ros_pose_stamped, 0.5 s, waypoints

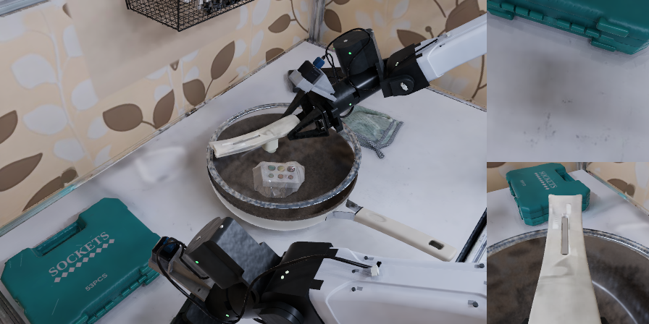R 420 28 163, 40 84 -37, 90 -44 -2, 39. L 321 381 98, 60 16 -79, 26 -97 0, 94. Camera 79 538 673, 48 -53 -70, -74 -67 0
right_pose: {position: {x: 0.4204, y: 0.0276, z: 0.1633}, orientation: {x: -0.704, y: -0.435, z: -0.472, w: 0.303}}
right_gripper: {position: 0.0388}
left_pose: {position: {x: 0.3214, y: 0.3811, z: 0.0983}, orientation: {x: -0.937, y: -0.125, z: -0.324, w: 0.042}}
left_gripper: {position: 0.0939}

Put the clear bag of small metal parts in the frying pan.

right_pose: {position: {x: 0.4145, y: 0.0299, z: 0.1498}, orientation: {x: -0.690, y: -0.437, z: -0.489, w: 0.307}}
right_gripper: {position: 0.0000}
left_pose: {position: {x: 0.3227, y: 0.3814, z: 0.1001}, orientation: {x: -0.936, y: -0.124, z: -0.326, w: 0.042}}
left_gripper: {position: 0.0950}
